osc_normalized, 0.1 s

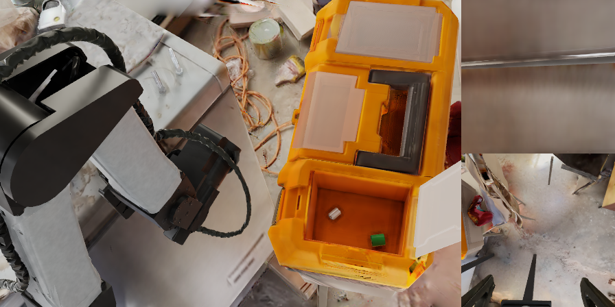R 276 -355 314, 47 -1 -88, -1 -100 0, 93. L 223 427 14, 26 92 -28, -96 28 3, 23. Camera 5 13 713, 35 31 -88, 40 -90 -16

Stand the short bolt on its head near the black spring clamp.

[0.000, 0.000, 0.000, 0.000, 0.000, 0.000, -1.00, -0.006, -0.014, 0.006, 0.004, -0.003, -0.020, 0.49]
